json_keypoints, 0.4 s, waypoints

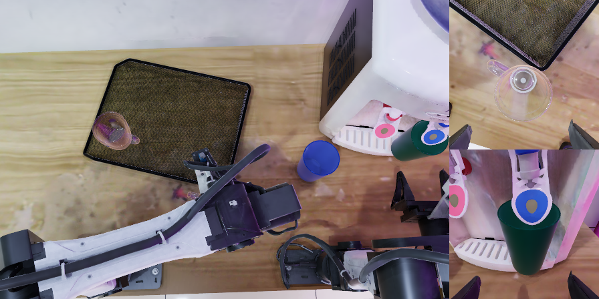R 171 -417 94, 99 -3 -16, -3 -100 -1, 83. L 115 3 127, 24 10 -96, 34 -94 -1, 91. Camera 32 -7 808, 28 -1 -96, -3 -100 0
{"right": {"points": [52.9, -413.7, 113.0, 173.0, -366.0, 94.5, 169.7, -468.6, 93.3]}, "left": {"points": [85.9, -8.8, 242.9, 134.2, -49.3, 126.6, 96.1, 55.0, 127.5]}}

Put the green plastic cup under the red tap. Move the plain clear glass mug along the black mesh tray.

{"right": {"points": [71.0, -418.7, 109.2, 191.8, -373.9, 88.6, 186.0, -476.0, 86.7]}, "left": {"points": [100.7, -0.3, 196.9, 144.0, -40.7, 78.6, 107.2, 64.4, 81.8]}}
